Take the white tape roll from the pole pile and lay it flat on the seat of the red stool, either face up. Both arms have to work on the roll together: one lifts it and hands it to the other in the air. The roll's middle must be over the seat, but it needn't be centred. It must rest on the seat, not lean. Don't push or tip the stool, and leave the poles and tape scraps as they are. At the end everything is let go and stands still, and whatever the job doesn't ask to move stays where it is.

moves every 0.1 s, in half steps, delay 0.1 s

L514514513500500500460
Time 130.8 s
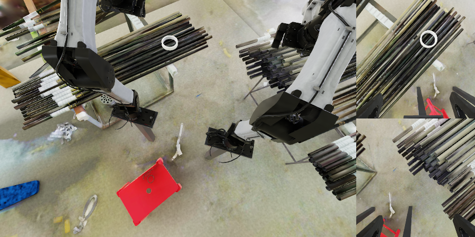C570 R590604353514589543596499471095 L456602391514588546596500472095

L528530525498500501460
L540546538496500501466
L548554549496498501486
L548556557496494501493
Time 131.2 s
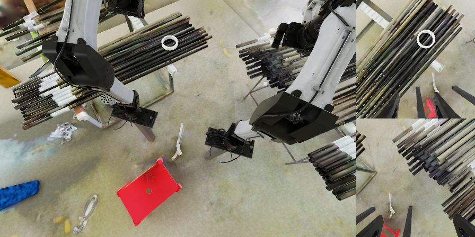C570 R590604353514589543596499471095 L462608395515589543595499469042

L534540544498494501500
L533538547499492502500
L536542546497494503500
L546554551495496504500
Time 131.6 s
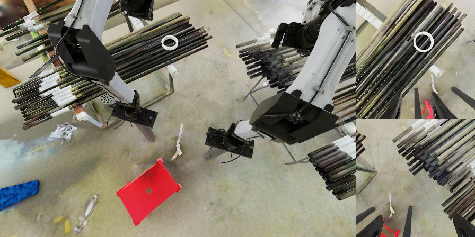C570 R590604353514589543596499471095 L469615401514590541595499470042

L535546540494496502500
L533546540495494504500
L535546542495494504500
L547556547493496504500
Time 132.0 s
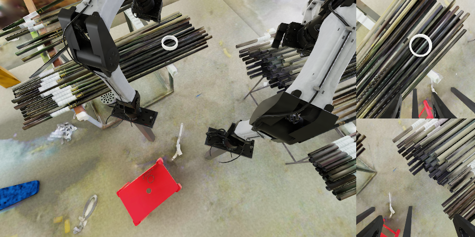C570 R590604353514589543596499471095 L475623407512592536595499470042

L537542539495496504500
L535536542497496503500
L538532545497496503500
L547542553494496502500
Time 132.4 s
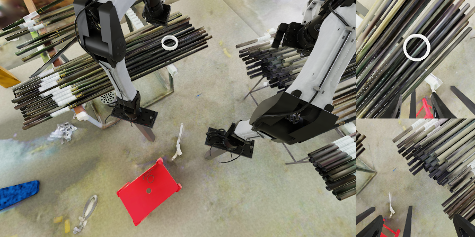C570 R590604353514589543596499471095 L481632412510595531595500470042

L537538539494496502500
L533544534493496504500
L535542535491496505500
L542548542489498505500
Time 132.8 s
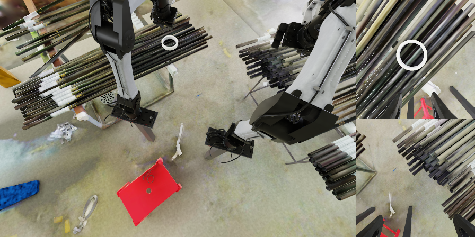C570 R590604353514589543596499471095 L487640418509596526595499470042

L532546530489498505500
L522546517489498505500
L514536511491496505500
L514532513493498504500
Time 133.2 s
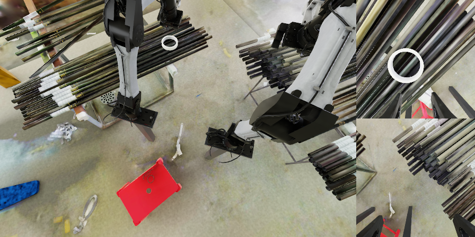C570 R590604353514589543596499471095 L492648423507597521595500470042

L513532509493498504500
L512530507493498504500
L510524507495498504500
L510518507
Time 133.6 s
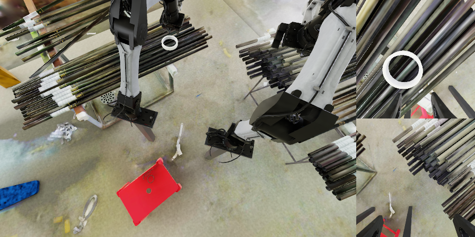C570 R590604353514589543596499471095 L493653424506598518596500471042

L508518506497498503500
L508518506495498504500
L510520507495498504500
L507516504
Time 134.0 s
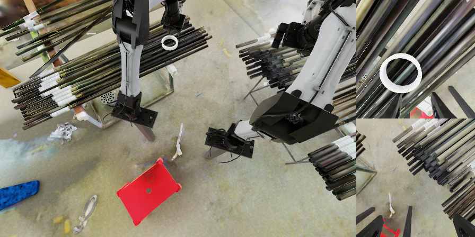C570 R590604353514589543596499471095 L494655425506598517596500471042

L504512499
L501506498
L501506498
L501506498
L501506498
L501506498
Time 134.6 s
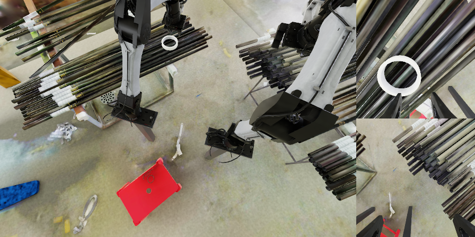C570 R590604353514589543596499471095 L495656426505598517596500471042

L499504496
L497502497
L497500497
hold
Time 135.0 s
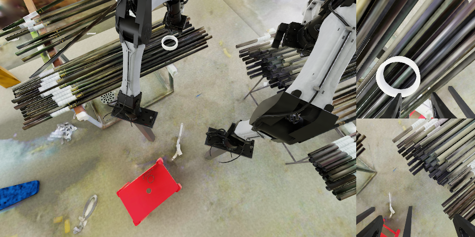C570 R590604353514589543596499471095 L495656426504599516596500472042

hold
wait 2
L504524499
L505546496502502499500
L505548494
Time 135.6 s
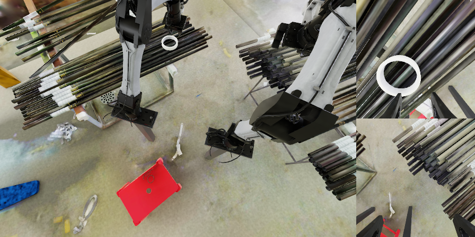C570 R590604353514589543596499471095 L495658425504599516596501471042

L505552494
L508542506
L506542507506500498500
L505542503
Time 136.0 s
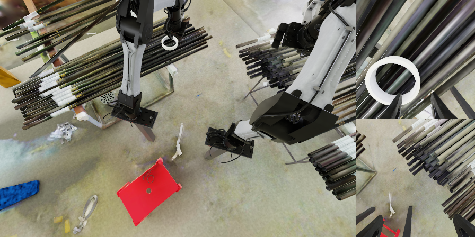C570 R590604353514589543596499471095 L496664424504599515596501471042

L502538501
L503530503
L503526503
L502528501
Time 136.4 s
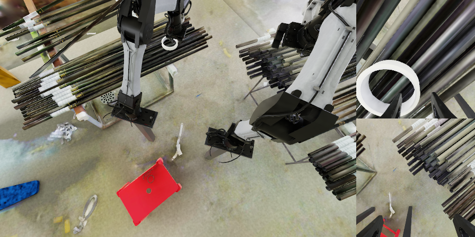C570 R590604353514589543596499471095 L496668425504599516596501471042

L499530498
L499532496
L499524498
L499518498
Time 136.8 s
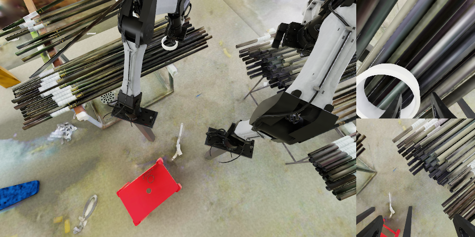C570 R590604353514589543596499471095 L496671425504599516596501471042

L499512498
L499512496500500500495
L499512496500500500495
L498512494500500500494
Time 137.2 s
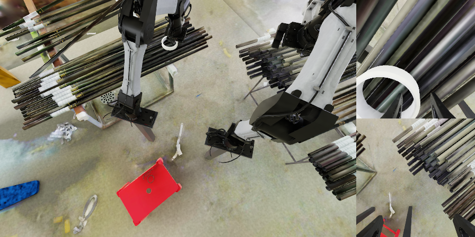C570 R590604353514589543596499471095 L496672425504598517596501471038

L499510496500500500494
L499504498500500500494
L501498502502500499494
L501498502502500499494
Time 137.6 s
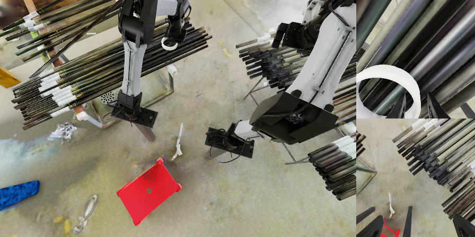C570 R590604353514589543596499471095 L496673424504599517596501471030

L500498500500500500494
L500498500500500500494
L500496500500500500494
L498496501500500500494
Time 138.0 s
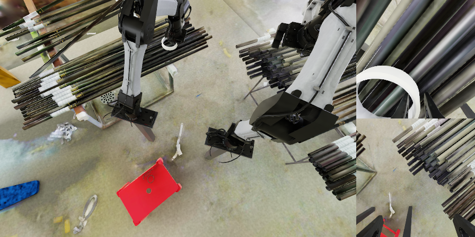C570 R590604353514589543596499471095 L496673424504598517596501471021

L498496501500500500494
L496496501500498500494
L498496501500500500494
L498498501500500500495
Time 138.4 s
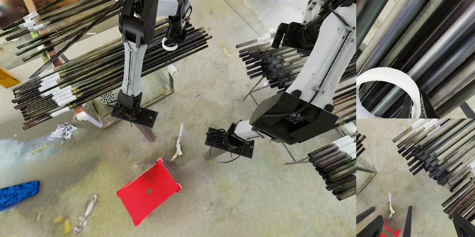C570 R590604353514589543596499471095 L497673424504598517595501470013

L498498501500500500495
L496498501500500500495
L498498501500500500495
L498498501500500500495
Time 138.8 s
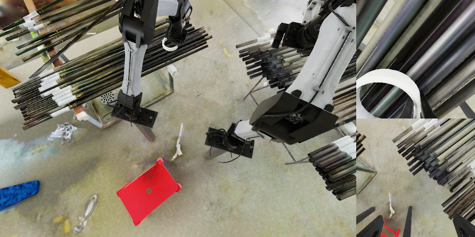C570 R590604353514589543596499471095 L497673424504598517595501470010

L498498501500500500507
hold
hold
hold
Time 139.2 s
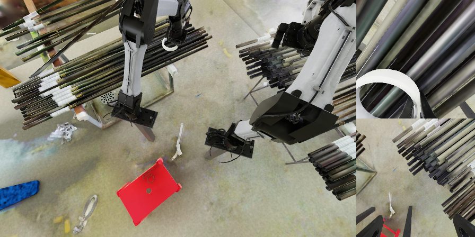C570 R590604353514589543596499471095 L497673424504598517595501470010

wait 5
R486510508504500507460 L505476496501498496490
R474522518508500514460 L512454492499498490490
R455538530514500525466 L529440477498496478490
R438540543520498534486 L546426466498496465490
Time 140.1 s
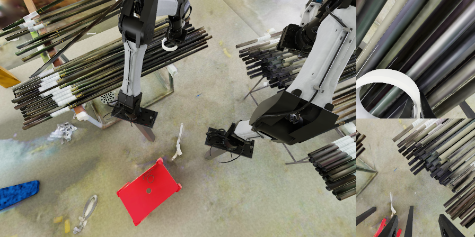C570 R588608354510590543595503470050 L496672423505599515596500471010

R438530545523498535492 L556426463499496461490
R437528550525500536500 L560440455496496457490
R435528555528500538500 L563456452495496456490
R436526550525500536500 L561466453494498458490
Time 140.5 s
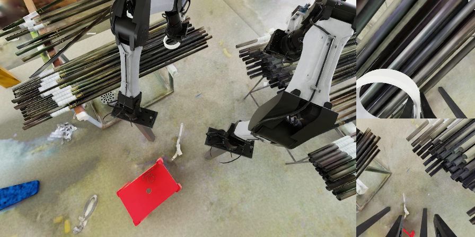C570 R579617360495587549593521471042 L501662418521597515595483475010

R434524553526498538500 L564460456495498456490
R433522555528498540500 L572452460498498451490
R437520550526498538500 L568452463499498454490
R433518549526498540500 L571448458498500451490
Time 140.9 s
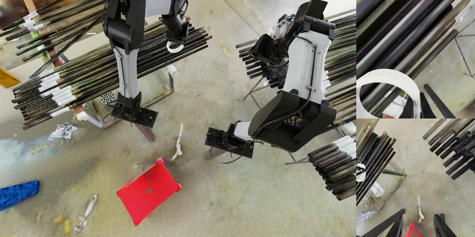C570 R570625366480581555588540473042 L506659411536592512592466480010

R430514552527498542500 L573444458497500449490
R438508543525498536500 L565450460499500452490
R434506544525496543500 L567442457497502449490
R430504546526496546500 L569436452496502443490
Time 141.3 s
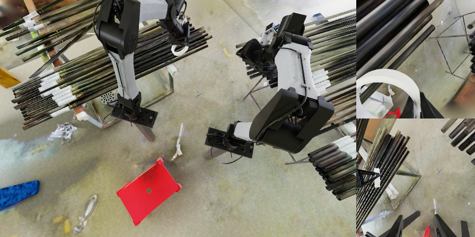C570 R562632371467572561579556477042 L512655405552584512585449484010

R442498536523496537500 L560444462497504453490
R438496531523494541500 L560434457497506449490
R437492533524492547500 L561426453496506445490
R426494526522488554500 L559420437492508438490
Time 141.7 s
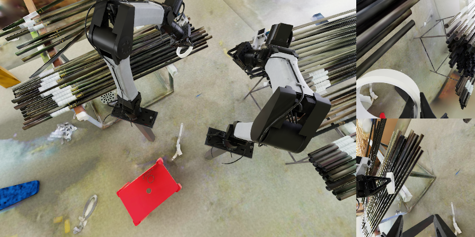C570 R553636375454559566567572482042 L516649399568573510574433489010

R423490523521486558500 L559408432491510434490
R428476517521484558500 L556398434492512431490
R432466510521482558500 L551392433492514431490
R440452501519480557500 L542386431493518433490
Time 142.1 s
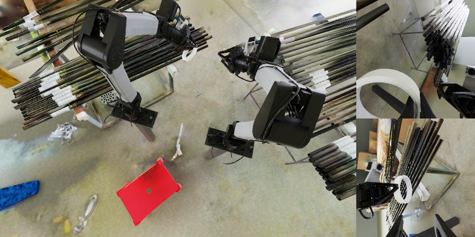C570 R543639376438541567545588488042 L521641390584553507554416495010

R444446494518476555500 L536382431492520436490
R458450493514478542500 L530402445495520447490
R464450485513476538500 L523400445496520451490
R467448479511474536500 L517400443497522453490
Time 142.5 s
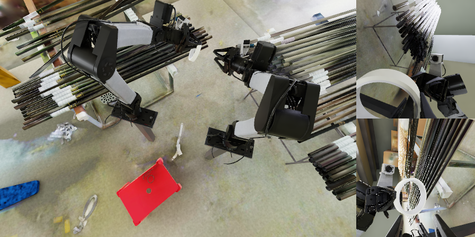C570 R537635376426522563524597495042 L523629384595532502532405499010

R470456476508474533500 L512402440497522455490
R478460473504476528500 L509402447501522460490
R484462475504478522500 L508410456502520466490
R489468476503480516500 L505420461504518472490
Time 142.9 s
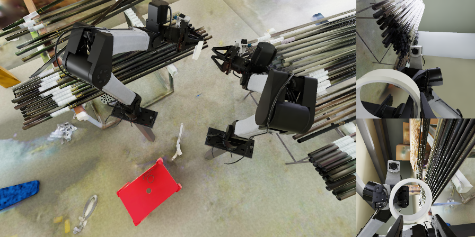C570 R534630373418509556509600498042 L524619379599516498516401503010

R489476478501482512500 L503434462505516476490
R494484481501486510500 L502444464506516479490
R495490483500488508500 L501452468505514482490
R497494484500490508500 L502456470506514484490
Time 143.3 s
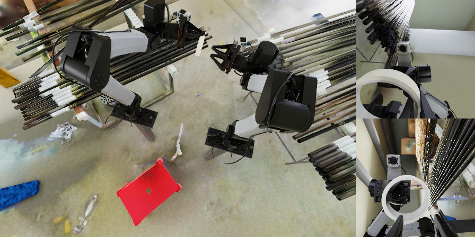C570 R532626371414504551504600499042 L524612377600508495508400504010

R498494486500490506500 L500460471508512485490
R499492488500490506500 L499462469509512487490
R499490488500490506500 L499462469509512487490
R499494490501492504500 L500468471509512489490
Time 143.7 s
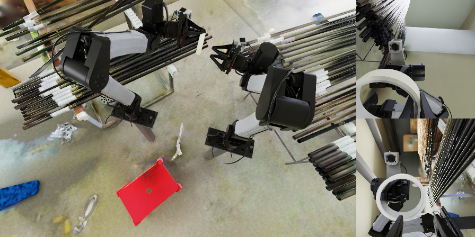C570 R532625370412501548500600498042 L523609376600504494504400505010

R500498492 L501476475510512491490
R500500494 L501482477510510491490
R500502494 L501484477508510493490
R501504496 L501486477508510493490
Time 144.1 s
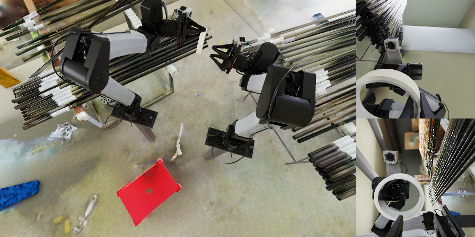C570 R532625370411500546500600499042 L523607375600502493502400505010

R501504496 L502486479509510495490
L501488483509508495490
L502490487507504496490
L503494489505502496490
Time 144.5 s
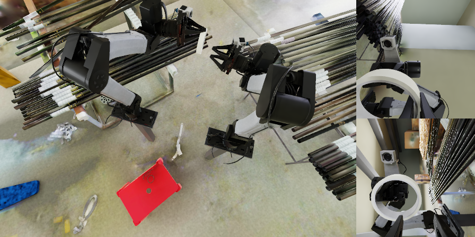C570 R532625369411500545500600499042 L523606374599500490501400502010

L502498493
hold
hold
hold
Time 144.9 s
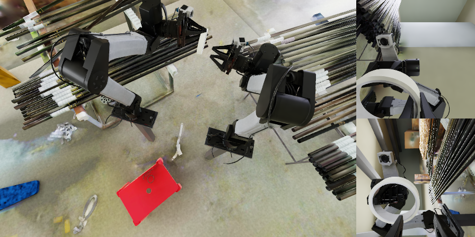C570 R532625369411500545500600499042 L523605373599499489499400500010

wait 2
R485498505
R469496507
R471496507
R467496510
R473496514
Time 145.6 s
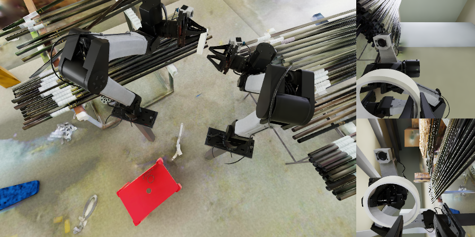C570 R528625369410500544500600499042 L523605372599499489500400501010

R471496515
R475496514
R481494514
R487494514
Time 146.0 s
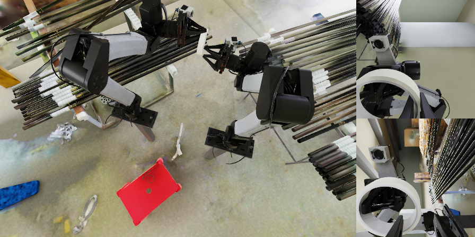C570 R524625370410500544500600499042 L523605372599499489500400501010

R487494514
R486494515
R481494514
R485494513
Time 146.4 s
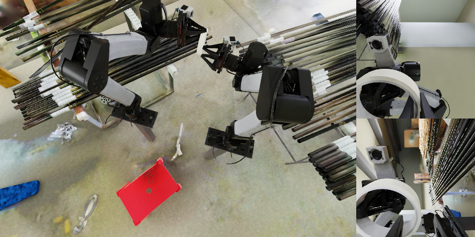C570 R522625370410501544500600498042 L523605373599499489500400501010

R491492513
R498492513501502502460
R497492511501502502460
R497490511502502501480
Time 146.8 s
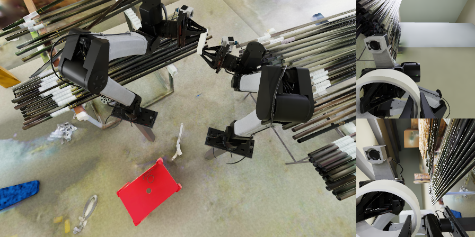C570 R521625371410500544499600496011 L523606372599500489500400500010

R497492509506502498490 L501494502
R497492509508502498490 L501494502
R498490509508502498490 L501494502
R498492507508502498490 L501494502
R498492507508502498490 L501494502
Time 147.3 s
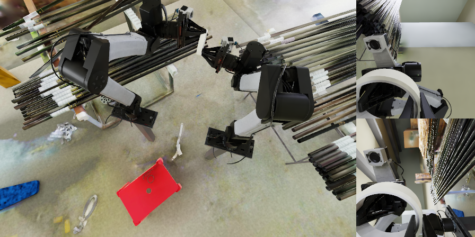C570 R521625371410500544498600495010 L523606373599500489500400500010

R498492507508502498490 L501496502
R497492505508502498490 L501496502
R499494504506502498490
R499494502506502498490
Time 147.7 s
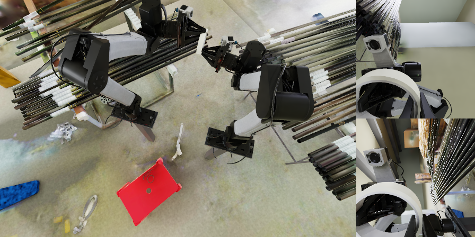C570 R521625372410500544498600496010 L523606373599499489499400499010

R499494502506502498490
R499494502506502498490
R499496502 L502498499496502501527
R499496502 L502498499496502501527
R498496501504500499492 L502500499498502501521
R503496497498498501492
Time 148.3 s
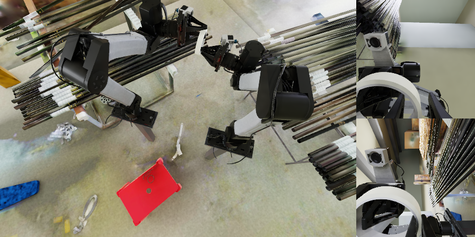C570 R520625372411500546500600500009 L523605373599499489500400504036

R503498497496498501492
R503498495494498502492 L500504500506500500500
R500500494494498502492
R500500494494498502492 L477504513
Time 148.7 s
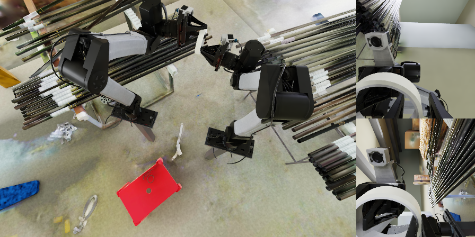C570 R520625373411500546500600500008 L524605373599500489500400503036

R501498496 L455502526504496501500
R498512486499498496492 L440500545502486499500
R496524478503496491492 L435500557500478500500
R496528478505496488492 L452500541502484499500
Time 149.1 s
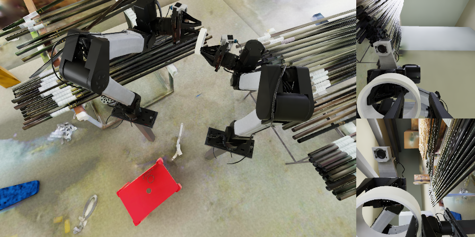C570 R520625372411501545501600500008 L516605380600500496500400502036

R480544462507492481492 L461500538500482500500
R463556446510486476492 L468500539500480500500
R457558440511484474492 L469500543500478500500
R449558434515482473492 L475500541502478499500
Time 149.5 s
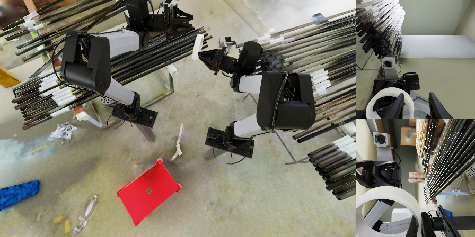C570 R516629366409507540510599506008 L511605386600500505500400502036

R451560431515482473492 L480500537502480499500
R455558432513482473492 L483500534502482499500
R457554431514480475492 L487500527502486499500
R458552427515480475492 L491500519502490499500
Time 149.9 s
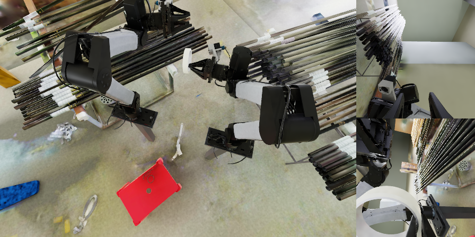C570 R508633356406514530520597516008 L509605389599500512500400502036

R460552426514480477492 L494500514502492499500
R462550421514478477492 L494500514502492499500
R465550423512476478492 L493500512502494499500
R467548422512476478492 L495500512
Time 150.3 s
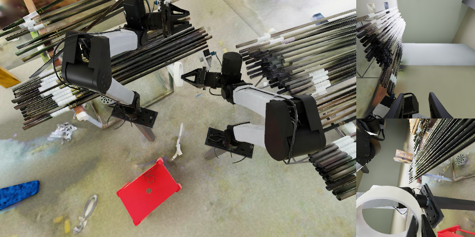C570 R500637344404521519526592529008 L508605390599500514500400502036

R468550420510476478492 L495500510
R469552417510476478492 L497500505
R470552419511476480492
R472552419510476478492
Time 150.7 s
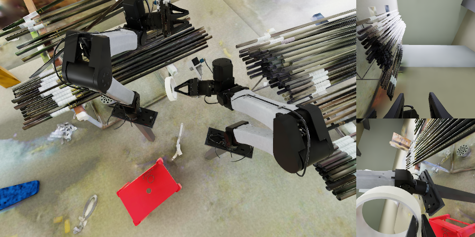C570 R494640331404528506528587540008 L508605391599500516499400501036

R474552418508476479492
R476550419508476479492
R478554419507478475492
R479558421509480472492
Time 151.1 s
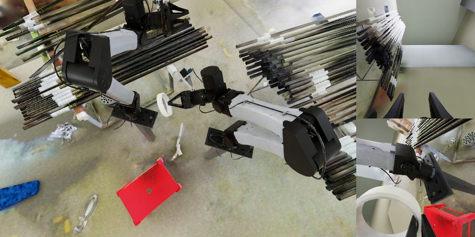C570 R488644318407536492528583549008 L508605391599499516499400501036

R479558421509480472492
R479560427510484470492
R478562433509486468492
R476562438509488466492
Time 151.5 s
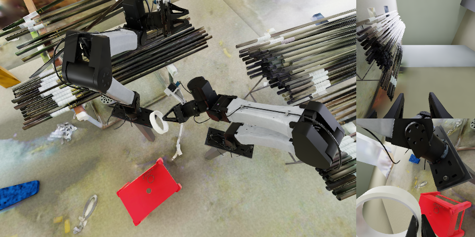C570 R483650303414548481530577557008 L508605391599499516499400501036

R472560446513494465492
R466556449515496466492
R466554456516500468492
R466558462520502467492
